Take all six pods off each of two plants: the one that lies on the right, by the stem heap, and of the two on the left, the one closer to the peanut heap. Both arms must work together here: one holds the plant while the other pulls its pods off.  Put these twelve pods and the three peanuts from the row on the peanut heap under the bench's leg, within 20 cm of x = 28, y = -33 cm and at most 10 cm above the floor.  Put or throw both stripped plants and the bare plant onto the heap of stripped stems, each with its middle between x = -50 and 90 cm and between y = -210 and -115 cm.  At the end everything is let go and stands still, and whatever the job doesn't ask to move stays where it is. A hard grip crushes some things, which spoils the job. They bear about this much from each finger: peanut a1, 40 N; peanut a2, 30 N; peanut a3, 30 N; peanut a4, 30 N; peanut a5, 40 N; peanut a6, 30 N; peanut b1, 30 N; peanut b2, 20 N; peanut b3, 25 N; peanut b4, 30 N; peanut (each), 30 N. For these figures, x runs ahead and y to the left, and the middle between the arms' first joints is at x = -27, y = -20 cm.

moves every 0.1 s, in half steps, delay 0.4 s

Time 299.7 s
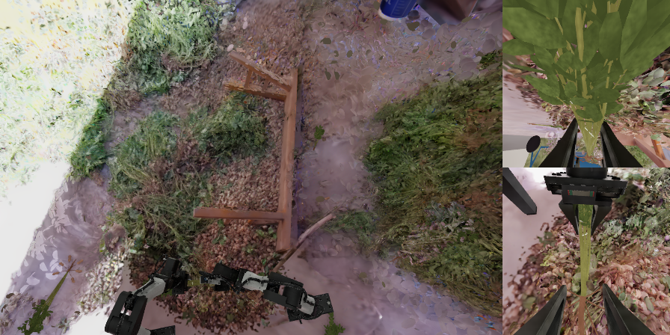C563 R451850278434575494492501600050 L423865277541591500497502600030

hold
R492504501
R486512502
R476526501
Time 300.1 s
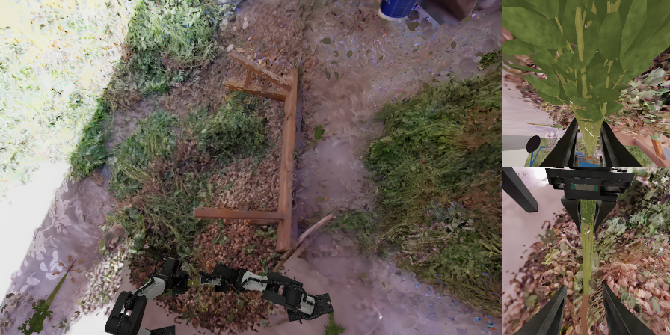C563 R452851277435575493491502600050 L423865277541591500497502600030

R469530502
R465526504
R471510507501502506500
R473504507503504506500
R477506507501504506500
R477510505501504506500
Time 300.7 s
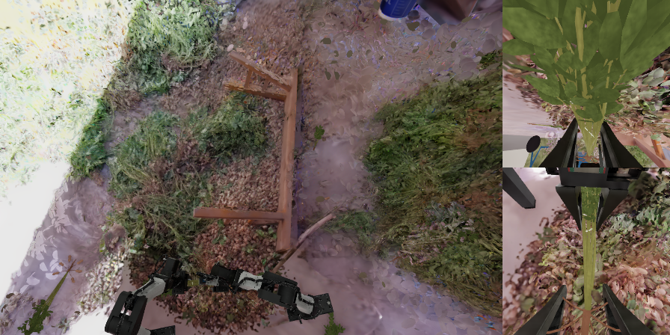C563 R449856277437577492490503599050 L423865277540592500497502600030

R479512506502504504500
R483514504502506504500 L504498500
R483514504502506504500 L506498499
R485518504502506502500 L506498499
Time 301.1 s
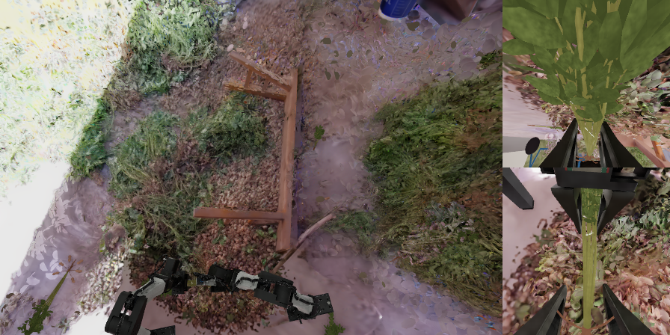C563 R446858277436576491490502599050 L422865277539592500496501600030

R487516505502506502500 L506498499
R491512505500506502460 L506498501
R495508507500506502460 L506498501
R499510506500506500470 L504498502
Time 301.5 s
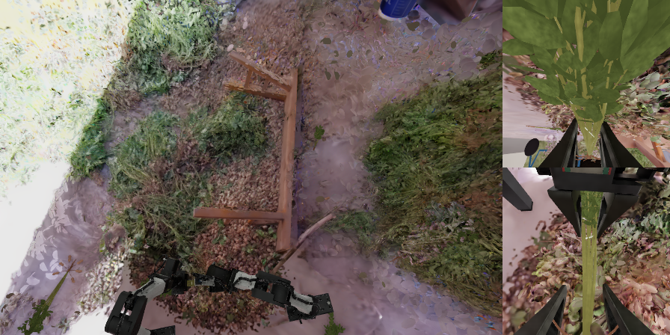C563 R444859277435576491489502599050 L422865277539592500496501600030

R501510506500508500485 L502498504
R501510506500508500488 L502498504
R501508506500506500488 L502498504
R501508506500506500488 L502498504
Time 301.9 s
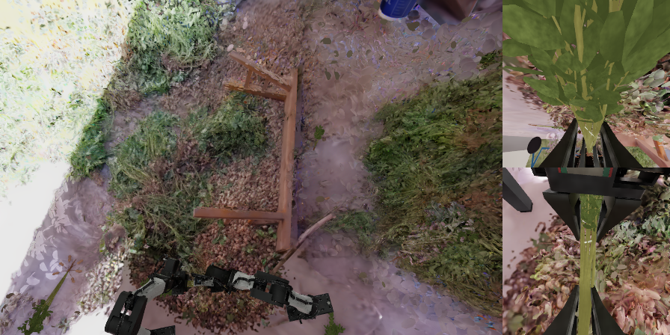C563 R442860277435575491488502599014 L423865276540592499498502600030

R501508506500506500490 L502498504
R501508506500506500490
R501508506
R503508504 L504498502
